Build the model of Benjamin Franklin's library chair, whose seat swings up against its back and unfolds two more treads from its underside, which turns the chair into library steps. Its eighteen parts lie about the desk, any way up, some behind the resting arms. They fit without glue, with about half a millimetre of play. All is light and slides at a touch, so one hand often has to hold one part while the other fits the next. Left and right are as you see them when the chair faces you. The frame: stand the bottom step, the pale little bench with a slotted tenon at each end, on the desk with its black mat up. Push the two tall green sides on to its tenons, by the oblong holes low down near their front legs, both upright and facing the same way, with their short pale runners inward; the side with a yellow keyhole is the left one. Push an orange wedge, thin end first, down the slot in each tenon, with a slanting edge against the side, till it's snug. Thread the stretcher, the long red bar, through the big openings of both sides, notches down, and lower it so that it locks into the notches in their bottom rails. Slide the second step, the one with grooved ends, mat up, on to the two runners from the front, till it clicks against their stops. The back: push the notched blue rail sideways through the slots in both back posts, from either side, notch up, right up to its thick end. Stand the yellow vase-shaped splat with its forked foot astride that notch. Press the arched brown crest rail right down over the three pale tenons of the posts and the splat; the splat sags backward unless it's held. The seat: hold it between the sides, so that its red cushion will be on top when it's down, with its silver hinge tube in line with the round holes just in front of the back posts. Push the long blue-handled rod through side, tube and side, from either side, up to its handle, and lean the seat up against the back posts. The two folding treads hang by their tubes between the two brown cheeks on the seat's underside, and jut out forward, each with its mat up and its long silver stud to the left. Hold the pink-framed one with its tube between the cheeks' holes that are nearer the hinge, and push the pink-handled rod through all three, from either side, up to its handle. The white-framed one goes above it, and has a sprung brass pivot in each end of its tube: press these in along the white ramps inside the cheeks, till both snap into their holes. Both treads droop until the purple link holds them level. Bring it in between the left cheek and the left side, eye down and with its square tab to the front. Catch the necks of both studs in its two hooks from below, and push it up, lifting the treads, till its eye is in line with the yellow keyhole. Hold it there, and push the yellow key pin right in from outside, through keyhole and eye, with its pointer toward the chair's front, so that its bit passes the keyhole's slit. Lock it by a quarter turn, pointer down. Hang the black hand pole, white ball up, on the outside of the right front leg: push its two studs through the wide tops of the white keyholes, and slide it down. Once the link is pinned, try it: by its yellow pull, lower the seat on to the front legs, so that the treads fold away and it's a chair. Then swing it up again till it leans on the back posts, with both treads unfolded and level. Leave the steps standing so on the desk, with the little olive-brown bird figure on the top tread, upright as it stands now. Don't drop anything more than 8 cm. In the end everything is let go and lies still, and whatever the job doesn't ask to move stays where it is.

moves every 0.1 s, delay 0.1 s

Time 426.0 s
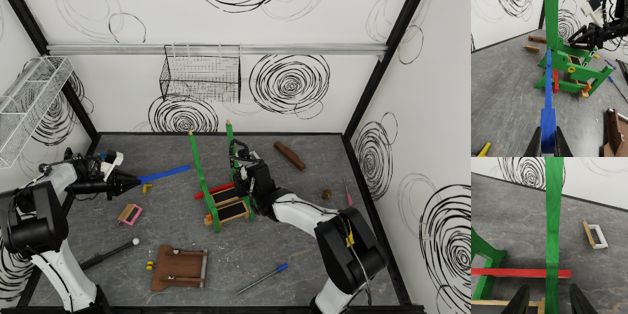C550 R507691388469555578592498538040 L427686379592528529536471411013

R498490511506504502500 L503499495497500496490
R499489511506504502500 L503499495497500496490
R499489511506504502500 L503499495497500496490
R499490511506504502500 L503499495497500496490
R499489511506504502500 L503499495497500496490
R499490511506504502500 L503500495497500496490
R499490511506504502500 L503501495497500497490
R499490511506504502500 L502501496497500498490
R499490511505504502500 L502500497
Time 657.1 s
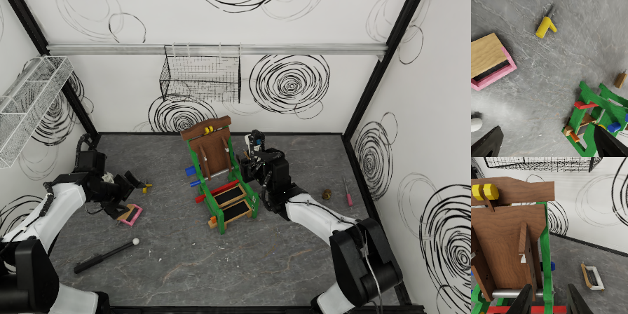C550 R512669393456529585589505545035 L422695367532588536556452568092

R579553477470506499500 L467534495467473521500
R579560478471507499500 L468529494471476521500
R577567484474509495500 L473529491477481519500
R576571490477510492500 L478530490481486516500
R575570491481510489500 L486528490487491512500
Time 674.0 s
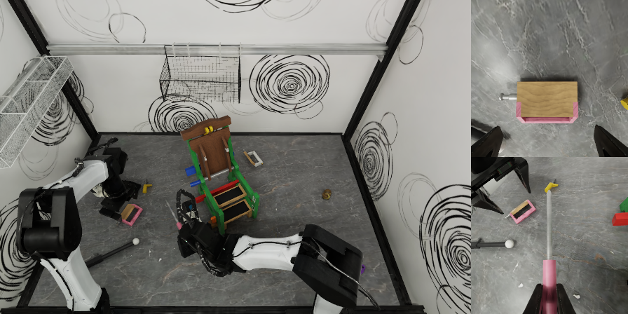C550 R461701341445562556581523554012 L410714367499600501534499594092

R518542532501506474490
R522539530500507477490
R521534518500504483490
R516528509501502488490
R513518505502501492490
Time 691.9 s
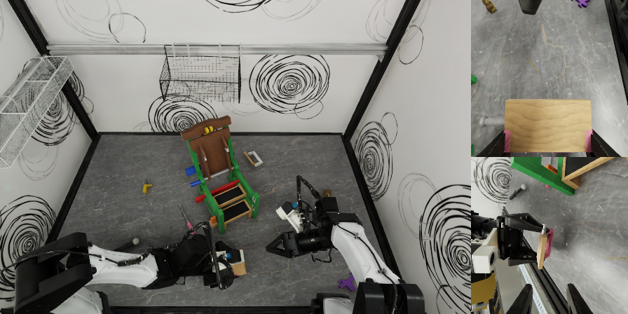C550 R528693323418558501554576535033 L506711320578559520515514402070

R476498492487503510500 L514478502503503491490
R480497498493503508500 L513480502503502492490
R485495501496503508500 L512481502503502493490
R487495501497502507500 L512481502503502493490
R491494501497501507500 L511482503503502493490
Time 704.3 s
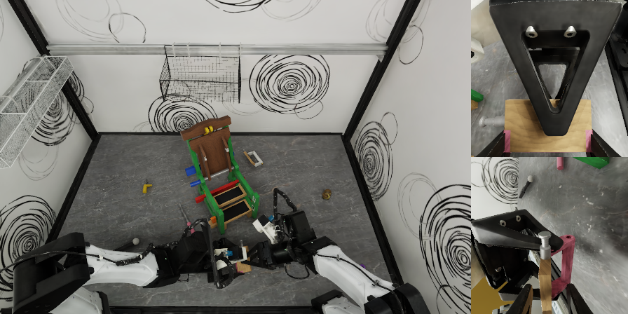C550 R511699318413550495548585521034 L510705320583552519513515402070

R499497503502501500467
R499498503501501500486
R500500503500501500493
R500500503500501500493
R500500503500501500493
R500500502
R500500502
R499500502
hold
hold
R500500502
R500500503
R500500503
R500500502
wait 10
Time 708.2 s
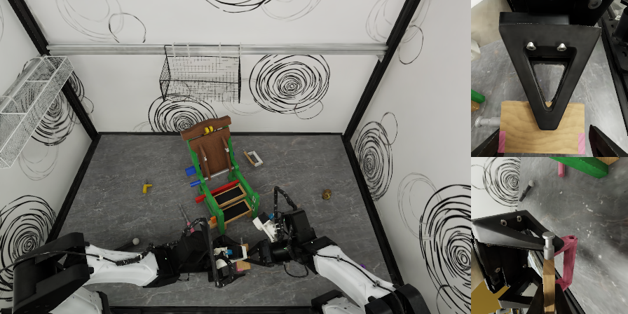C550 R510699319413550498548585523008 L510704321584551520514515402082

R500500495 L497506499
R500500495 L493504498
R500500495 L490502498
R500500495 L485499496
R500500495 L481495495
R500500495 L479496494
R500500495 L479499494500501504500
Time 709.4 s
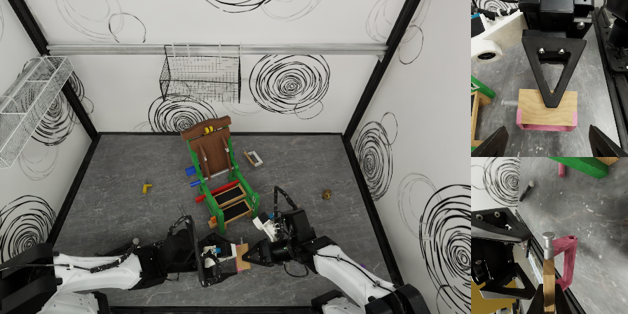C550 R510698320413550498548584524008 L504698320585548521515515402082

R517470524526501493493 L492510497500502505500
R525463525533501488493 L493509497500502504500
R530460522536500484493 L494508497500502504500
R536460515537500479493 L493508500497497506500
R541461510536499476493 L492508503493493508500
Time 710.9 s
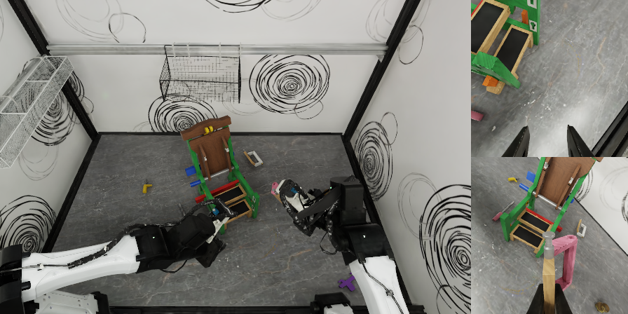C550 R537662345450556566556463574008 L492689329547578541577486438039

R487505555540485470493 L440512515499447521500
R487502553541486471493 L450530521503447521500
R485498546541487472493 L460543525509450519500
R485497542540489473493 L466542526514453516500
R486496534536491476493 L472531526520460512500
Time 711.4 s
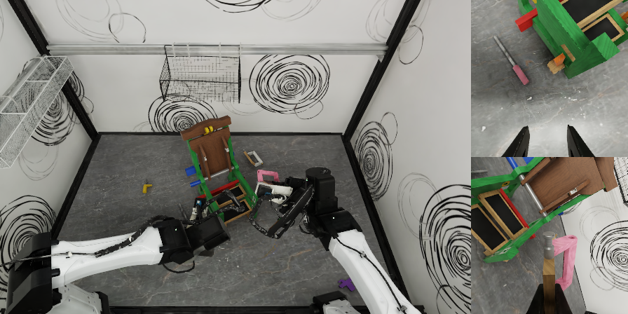C550 R532669364453545576521422559008 L478698336502585553600500495039

R487495529534493478493 L476524525523465510500
R490494522529495481493 L479517521524472508500
R491495517526496484493 L482512518523477507500
R494495511520498487493 L483509515522482507500
R495497508516498490493 L484508514521485507500
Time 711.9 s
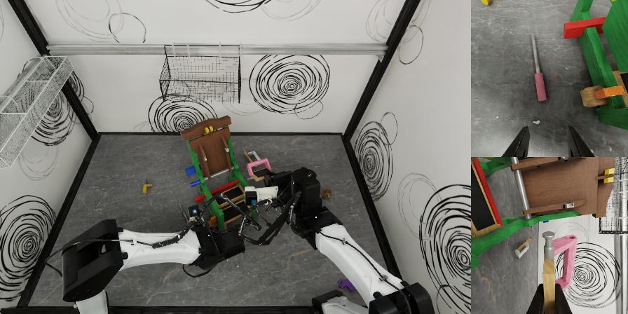C550 R527670374454530584496405532008 L474711343474572564593502536039

R498497505511499493493 L483508514519488508500
R499500502507500496493 L484509514518490508500
R500503500504500497493 L484505515514494509500
R500505499502500498493 L484503514510498509500
R500506498 L483500514506500509500
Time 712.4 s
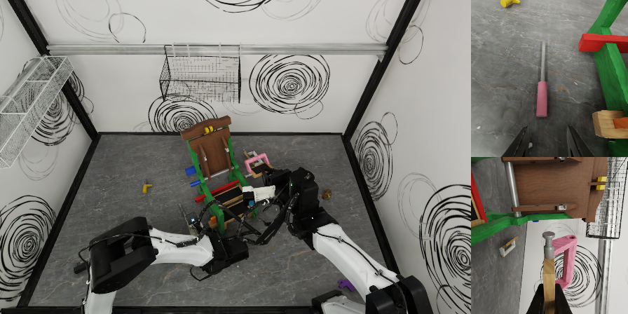C550 R526667376455523586490403521008 L472717347465561571587493549039

R501507498 L480501513504500511500
R501508498 L481501507502501513500
R501507498 L483499503501502514500
R500507498 L483500499500503515500
R500507498 L482500498499503515500
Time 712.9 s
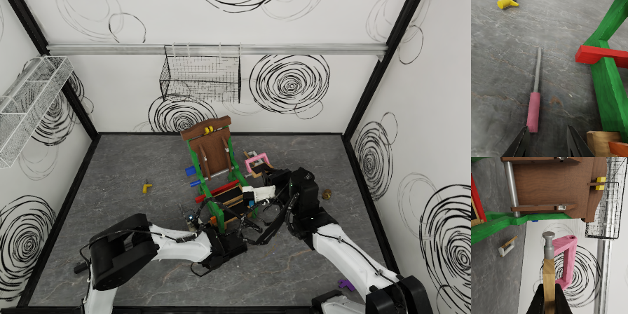C550 R526667376455523586490403520008 L472718352466559573585486551039

R501507498 L481500498499502515500
R501507498 L482499498499502515500
R500507498 L482499498499502515500
R501507498 L482499498499502515500
R501507498 L482499498499502515500
R501507498 L482499498499502515500
R500507498 L481499498499502515500
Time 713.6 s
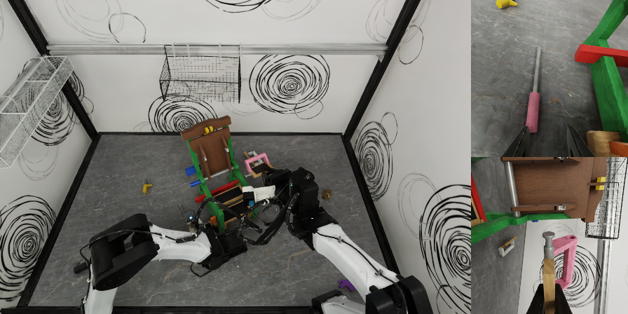C550 R526667376455523586490403520008 L472718352466558574585486550039

R500507498 L482499498499501514500
R500506499 L485500497498501512500
R500504499 L488500497498501510500
R500504499 L490500498498501508500
R500505499 L490500498499501508500
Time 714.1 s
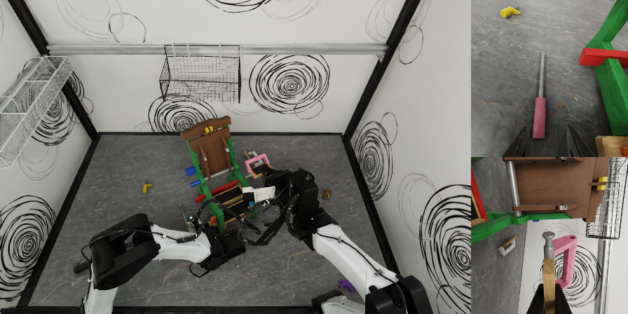C550 R526668376455523586489403520008 L470718352463556574586492550039

R500505499 L491500498499500508500
R500505499 L491500497499500507500
R500505499 L491500497499500507500
R500505499 L492499498499500506500
R500504499 L492499498499500506500
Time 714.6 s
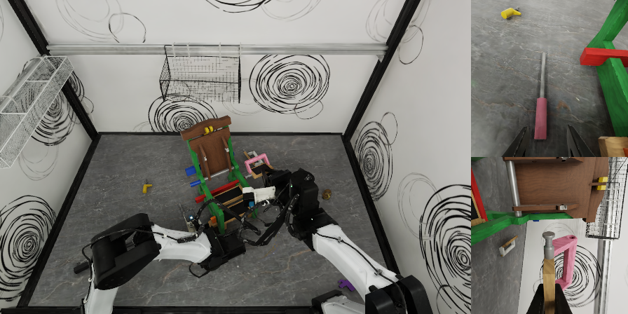C550 R526668376455523586489403520008 L469718352462556574587493549039

R500503499 L492499498499500506500
L492499498499500506500
L492499498499500506500
L493499498499500505500
L495500498499500504500
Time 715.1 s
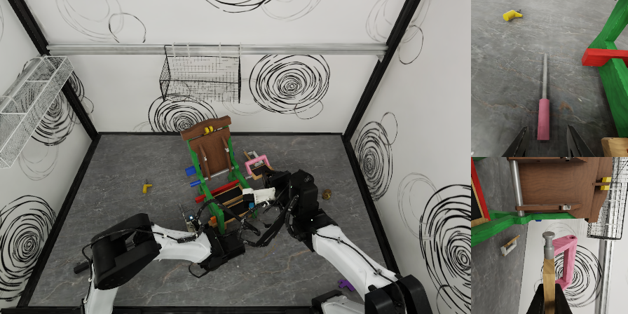C550 R526669376455523586488403520008 L468718352461555574587495549039

L497500499
hold
hold
hold
hold
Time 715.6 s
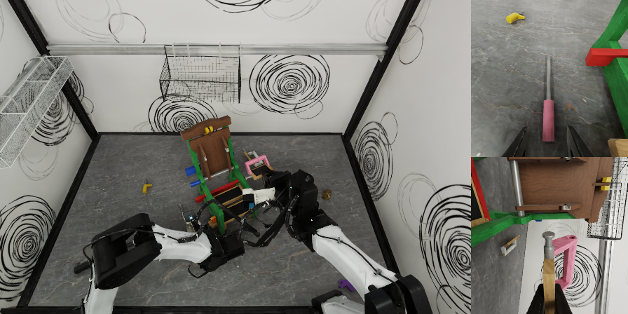C550 R526669376455523586488403520008 L467718351460554573587498549039

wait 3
L499502504
L497503507
L495506511500500500500
L494508511
L495509509500500501500
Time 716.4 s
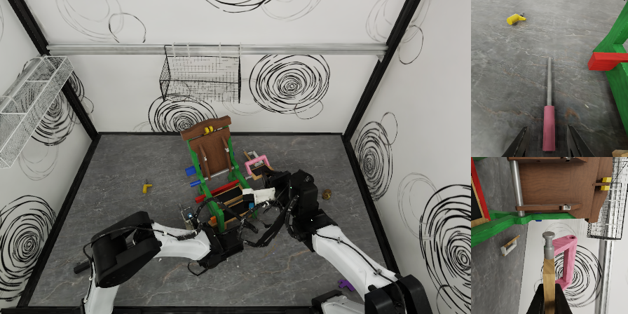C550 R526669376455523586488403520008 L466718353458554573586498550039

L497508508
L498508507
L498506508
L498505506
L498506505
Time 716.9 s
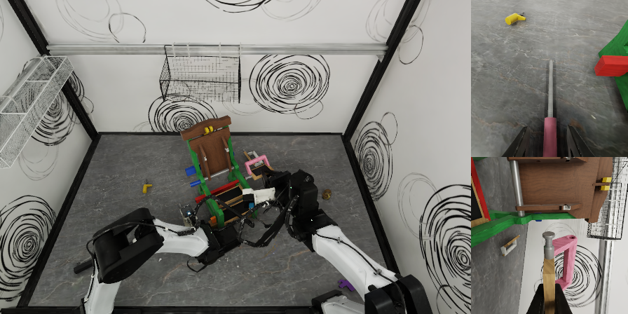C550 R526669376455523586488403520008 L464720356457554572586499551039

L499506505
L499505504
L500504502
L500503501
L500503500
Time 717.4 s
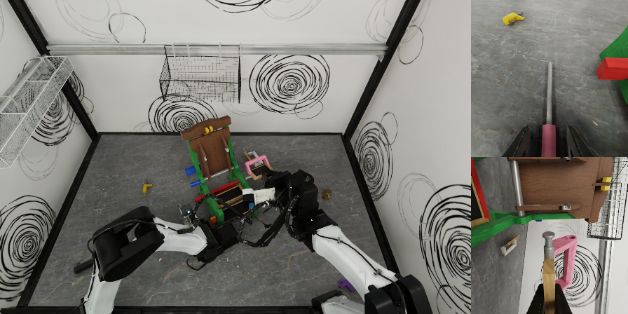C550 R526669376455523586488403520008 L463721358457554573586499551039

L500503500
L499502500
L499502500
L499502500
L500502500
L499502500
hold
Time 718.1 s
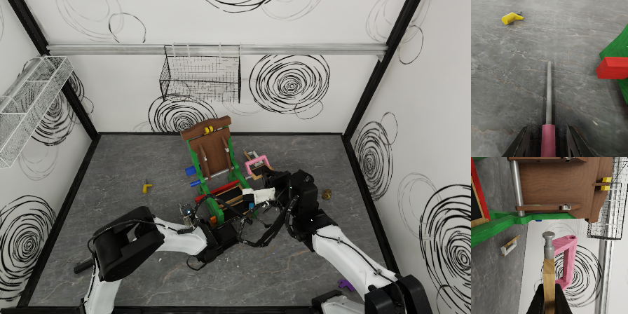C550 R526669376455523586488403520008 L463722358458554573586499551039

hold
hold
hold
hold
hold
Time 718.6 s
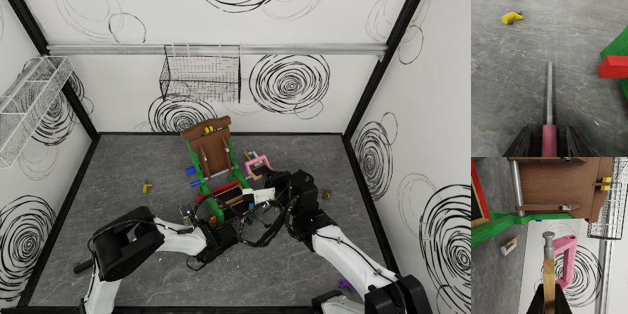C550 R526669376455523586488403520008 L463722358458554573586500550039

hold
hold
L501500499500500500460
L500500499500500500460
L500500499500500500482
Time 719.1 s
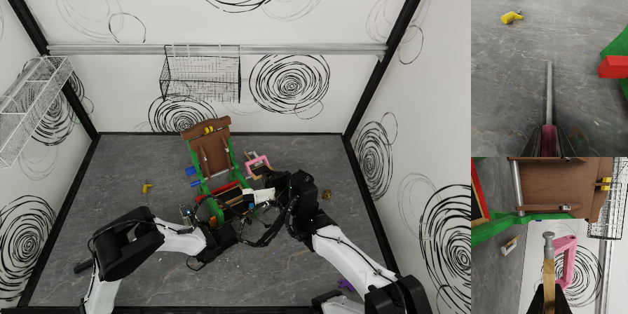C550 R526669376455523586488403520008 L463722358458554573586499550015

L501500499500500500488
L501499500500500500488
L501499500500500500488
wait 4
L501493500
L501486500
L501480500
L503474500
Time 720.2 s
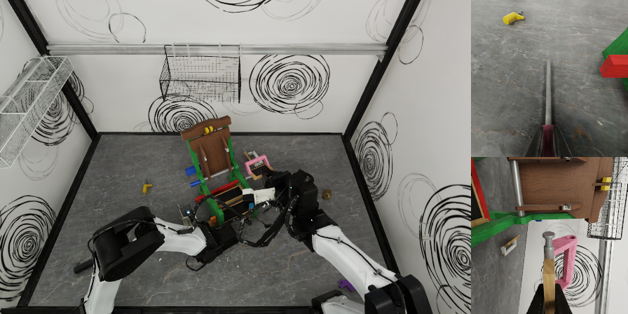C550 R526669376455523586488403520008 L462722358457554572586502550012

L503469500500501497490
L502469500498502497490
L501471498495502498490
L499474496493503499490
L497474492489504499490
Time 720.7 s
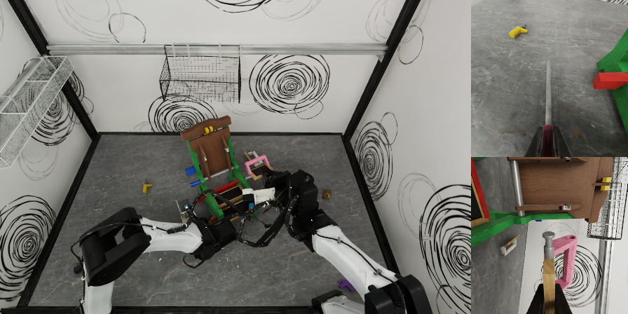C550 R526669376455523586488403520008 L462714357457554572587503549012

L494472489486505499490
L489465483481507498490
L485460478478509499490
L479455469473512499490
L475454461471515499490
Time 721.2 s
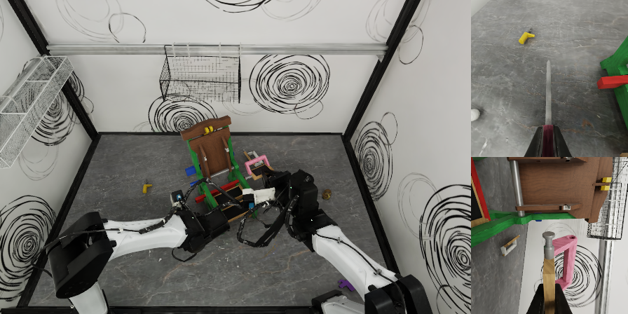C550 R526669376455523586488403520008 L457702353461565565590511542012

L469458454467517498490
L466463450465519497490
R492504498500501501493 L471474456463520492490
R484508495499502501493 L479483463463521487490
R473514492498503503493 L491489475467523480490
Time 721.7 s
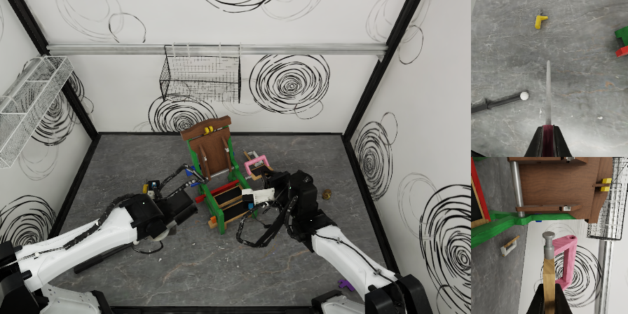C550 R525670375455523586488403520008 L443686341474586544596518522012

R469519493497505504493 L502489484471525474490
R467523498498505503493 L511482493480527468490
R466522503499505502493 L517474501488529463490
R470517507502505502493 L520466507499531461490
R472512508503504502493 L521460512507531460490
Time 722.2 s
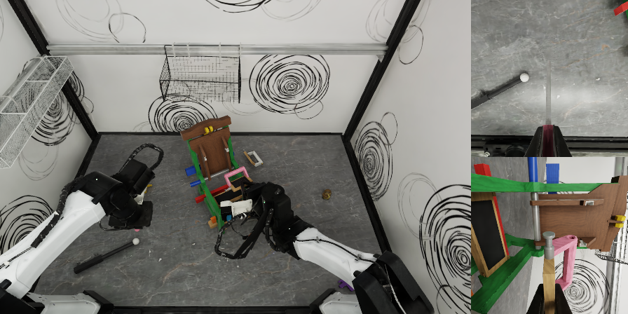C550 R509679371453527584486404523008 L436682339504598518600496501012

R479504514504504503493 L524461520515532462490
R483499519504504504493 L527462529522533463490
R488493522504504505493 L531471538526533468490
R489490521504503505493 L534479546529532471490
R493489515503502505493 L534488547528529475490
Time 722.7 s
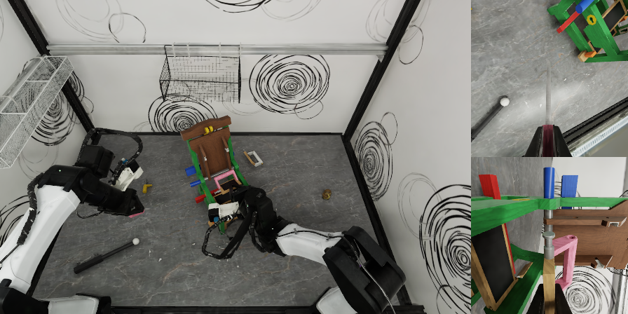C550 R501686374455527585484404522008 L438675347543588521589464471012

R495491511502501504493 L531493545527526478490
R498492508501501503493 L527494538526523480490
R498493507501501503493 L524493535526520482490
R497494507501501503493 L521492530524518483490
R497494506501501503493 L519491527523517484490
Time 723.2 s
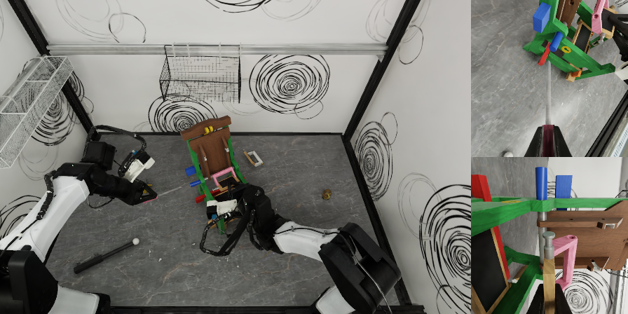C550 R500685375455525586486403521008 L444679361562574526572459444012

R497494507501501503493 L518491524522516485490
R498495507500501503493 L516491521521515486490
R498495507 L515490518520514487490
R498495506 L514490516519513487490
R497495506 L514490514517512487490
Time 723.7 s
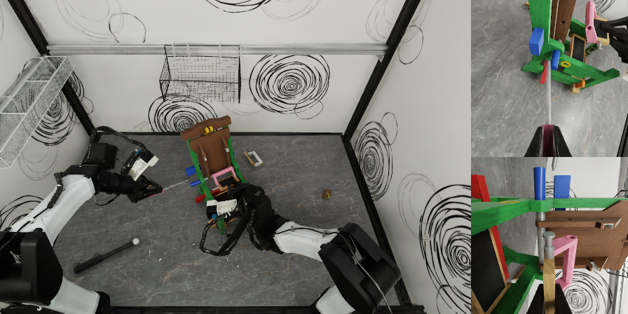C550 R500684375455524586486403520008 L446682368571564528560464429012

R497496506 L513490512516511488490
R498496506 L514489512515510488490
R498496506 L514488511515510489490
R498496506 L518487511513509490490
R497496506 L521486511511508491490
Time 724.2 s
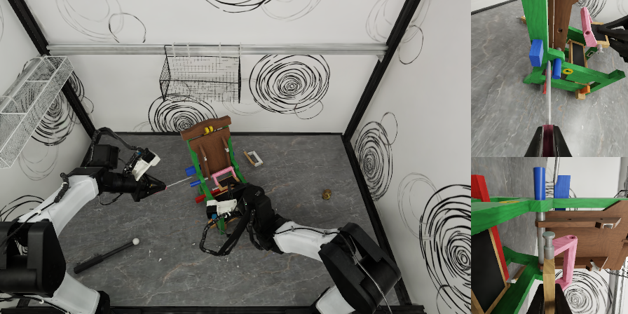C550 R500684375455524586486403520008 L448684372576557530554470421012

R498496506 L523485509509507491490
R498496506 L525485508507506491490
R498496506 L520484506506505491490
R497496506 L515485504505504492490
R498496506 L511485503504504492490
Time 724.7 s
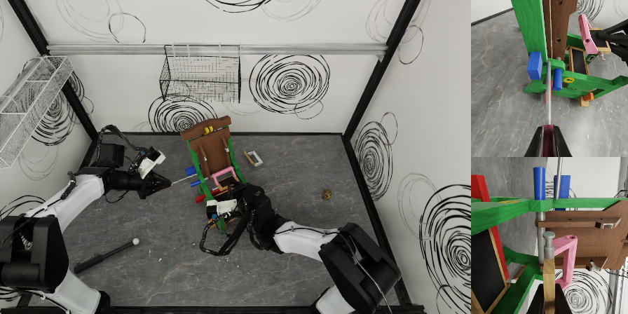C550 R500684375455524586486403520008 L452684375578555530551473418012

R498496505 L511486502504504493490
R498498504 L511486501504505493490
R498498504 L511486501504505493490
R498498504 L510485502504504493490
R498498504 L510485502504504493490
R498498504 L510485502504504493490
R498498504 L510485502504504493490
R498498504 L510485502504504493490
R498498504 L510485502504504493490
R498498504 L509486501504504493490
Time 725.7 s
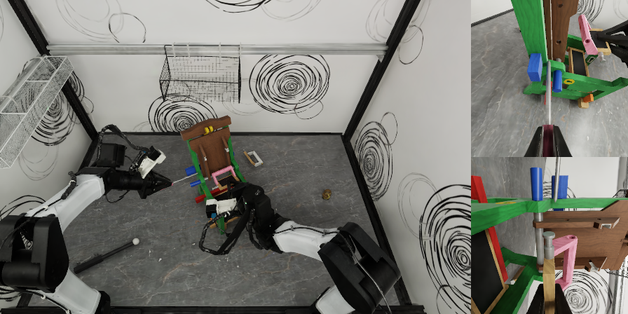C550 R500684376455524586487403520008 L452684375578554530551472418012

R499498503 L508488501504504494490
R499498503 L506490500503503496490
R499498503 L504493500502502497490
R498498502 L503494500502502498490
R499499502 L503494500502502498490
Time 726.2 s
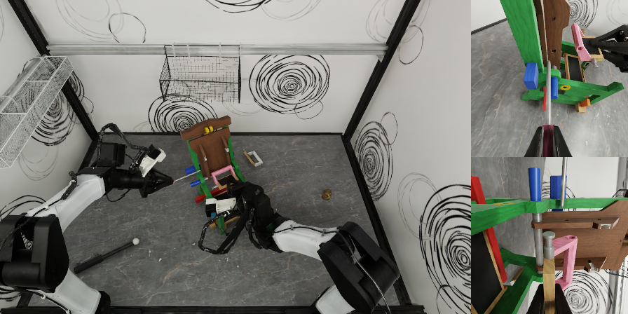C550 R500684376455524586488403520008 L454682376581550530548472417012

R499499502 L503495500502502498490
R499499503 L503495500501502498490
R499499502 L503495500
R499499502 L503495499
R499499502 L503494499
R499499502 L503494499
R499499502 L503494499
R499499502 L503494499
L503494499502502498490
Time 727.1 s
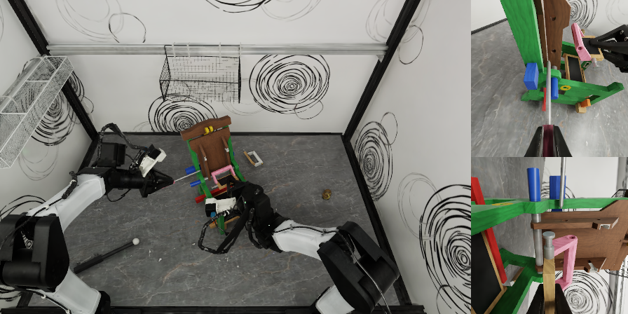C550 R499683376455524586488403520008 L454682376581550530548472417012

L502494499
L501496500
L501496500
L500496500
L500497500
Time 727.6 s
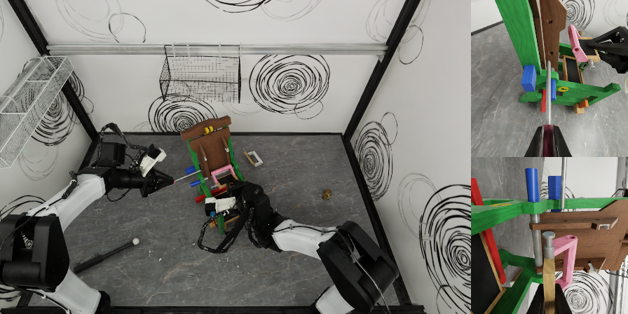C550 R499683377455523586488403520008 L454681376582549529547472416012

R500500502 L501497501
R500500503 L502497501
R500501504 L503497501
R500501504 L503498502
R500501504 L503498502
R499500504 L503498503
R499500505 L503499503
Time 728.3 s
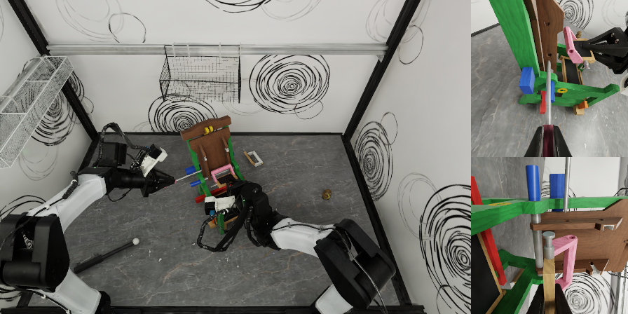C550 R499684378455524586488403521008 L455681376582549529546472416012

R499500505501501500493 L502499503
R499500504 L502499503
R499499504 L502499504
R498499504 L502499503
R498499504 L500499503
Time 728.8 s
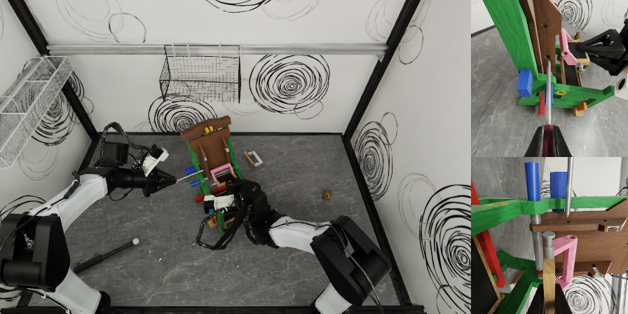C550 R498685379455524586488403521008 L457681376583548529545472415012

R498500504 L499499503
R499501504 L499499503
R500500503 L499499503
L499500503
L499500503
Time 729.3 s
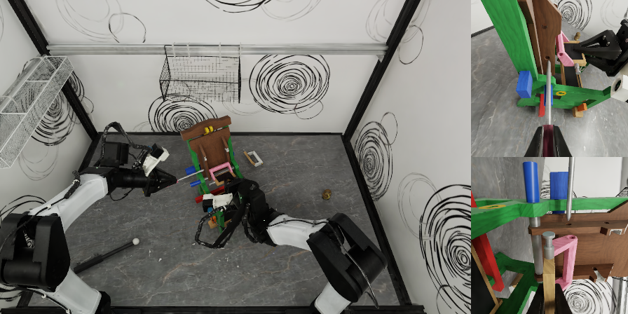C550 R497685381455524586488403521008 L457681376583548528545472415012

L499500503
L499500503
L499500503
L499500502
L499500502
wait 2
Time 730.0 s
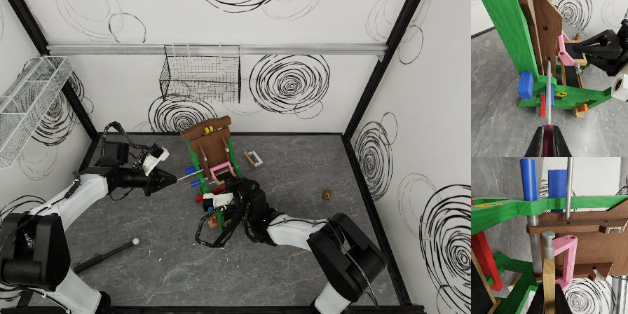C550 R498685381456523587489403520008 L457681376583548529545472415012

R500500500 L500500502
R499500501 L500500502
L501500502
R499501502 L501501502
R499502502 L501501502
R499502502 L501502502
R498502502 L501502502
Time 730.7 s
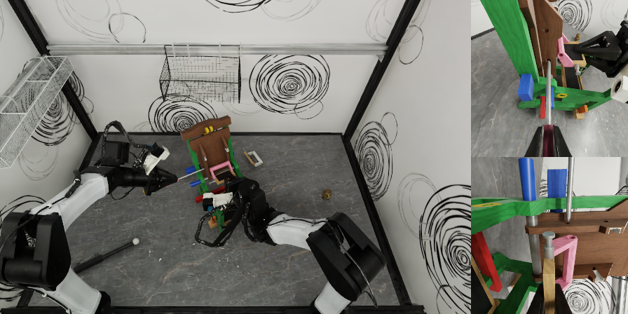C550 R497685382456523587489403520008 L457680377583548529545472415012

R498501501 L501501502
R498501501 L501502502
R499501501 L501501502
R498501502 L501502502
R498501502 L501502502
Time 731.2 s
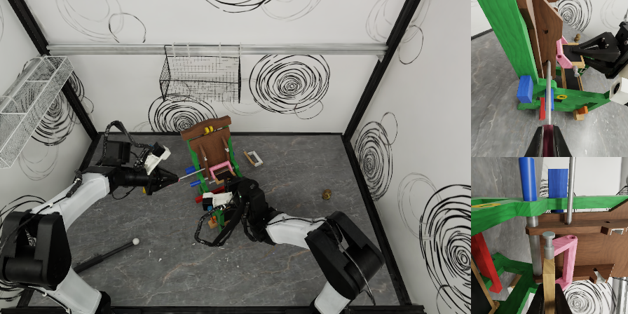C550 R497685382456523587489403520008 L458680377583548529545472415012

R498502502 L501501502
R499502502 L500501502
R499502502 L499501502
R499501502 L499501502
hold
